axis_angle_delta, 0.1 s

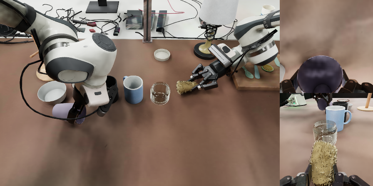R 589 -194 37, -33 83 -46, 93 35 -3, 42. L 404 260 62, -4 42 -91, -97 19 13, 78. Camera -10 -3 676, 65 4 -76, 4 -100 -1

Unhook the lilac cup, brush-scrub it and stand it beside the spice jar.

right position: -1.5 -0.4 4.3; rotation: -0.36 0.85 -0.39 11.6; gripper: 0.1
left position: 0.2 -3.9 3.3; rotation: -0.36 -0.84 0.40 5.0; gripper: 3.8
